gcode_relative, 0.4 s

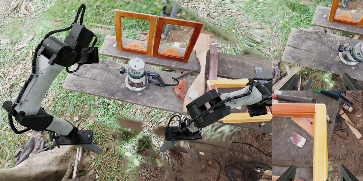R 76 -638 174, 1 -55 -84, -100 0 -1, 70. L 291 165 352, 65 -1 -76, -2 -100 0, 69. Camera -187 -27 898, 47 -3 -88, -4 -100 1

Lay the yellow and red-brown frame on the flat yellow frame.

T1 G91 G1 X0.5 Y0.7 Z5.9 A0.0 B0.0 C0.0 S70.2
T2 G91 G1 X0.0 Y0.0 Z0.0 A0.0 B0.0 C0.0 S69.5
